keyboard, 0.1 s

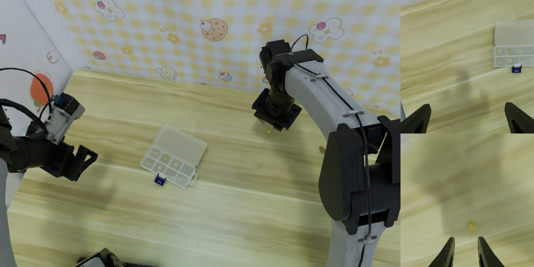R 150 681 333, -1 100 1, 80 2 -60, 30. L -297 554 222, 23 88 41, 88 -1 -48, 91. Camera 723, -5 91 41, 100 5 0

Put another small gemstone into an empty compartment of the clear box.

R> f2 s1
